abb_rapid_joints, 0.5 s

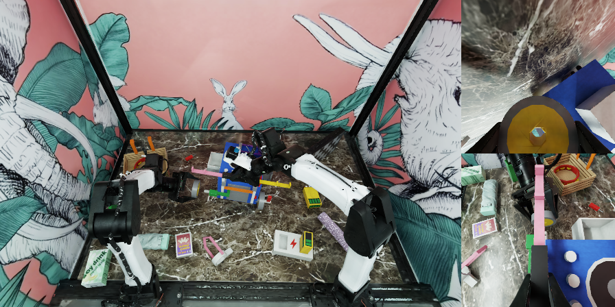R joints 36 105 90 -38 -35 -34, 334 42 203, 8 76 -65, 99 -14 -4, 16. L joints 0 105 60 -28 50 -69, 365 200 69, 23 -75 -62, 84 -17 52, 71. Camera -122 55 888, 63 0 -77, 0 -100 1
T_ROB_R: MoveAbsJ [35.5,104.9,90.3,-37.6,-35.1,-34.5], vmax, fine, tool0;
T_ROB_R: g_MoveTo 15.8;
T_ROB_L: MoveAbsJ [0.5,104.8,59.9,-28.2,49.9,-69.1], vmax, fine, tool0;
T_ROB_L: g_MoveTo 70.8;

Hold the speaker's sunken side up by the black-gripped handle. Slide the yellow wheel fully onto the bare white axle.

T_ROB_R: MoveAbsJ [35.6,104.9,90.3,-37.6,-35.0,-34.5], vmax, fine, tool0;
T_ROB_R: g_MoveTo 0.0;
T_ROB_L: MoveAbsJ [-0.8,107.0,59.0,-23.7,51.3,-70.5], vmax, fine, tool0;
T_ROB_L: g_MoveTo 29.9;
